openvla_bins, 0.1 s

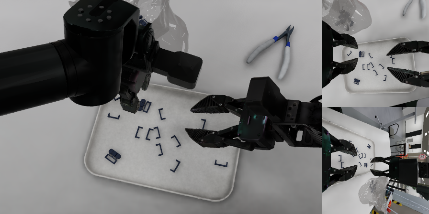R 61 27 832, -79 -2 61, 28 -90 34, 37. L -44 -23 881, 7 35 93, -34 89 -31, 36. Camera 852, -7 -37 -92

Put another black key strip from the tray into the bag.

127 128 127 128 128 128 99 129 129 130 127 127 130 99
